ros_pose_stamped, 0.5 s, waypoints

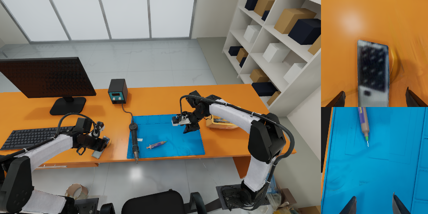R 336 -160 113, 3 43 -90, 99 11 8, 43. L 317 327 45, 33 -13 -94, -38 -93 0, 73. Camera -78 -3 806, 64 -4 -76, -8 -100 -1
right_pose: {position: {x: 0.3363, y: -0.1601, z: 0.1131}, orientation: {x: -0.645, y: -0.732, z: -0.174, w: 0.133}}
right_gripper: {position: 0.0428}
left_pose: {position: {x: 0.3173, y: 0.3267, z: 0.0448}, orientation: {x: 0.966, y: -0.189, z: 0.175, w: 0.034}}
left_gripper: {position: 0.0727}

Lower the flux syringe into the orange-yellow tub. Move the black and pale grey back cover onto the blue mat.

right_pose: {position: {x: 0.3078, y: -0.0376, z: 0.0659}, orientation: {x: -0.596, y: -0.764, z: -0.147, w: 0.199}}
right_gripper: {position: 0.0439}
left_pose: {position: {x: 0.3172, y: 0.3303, z: 0.0432}, orientation: {x: 0.965, y: -0.192, z: 0.175, w: 0.032}}
left_gripper: {position: 0.0736}
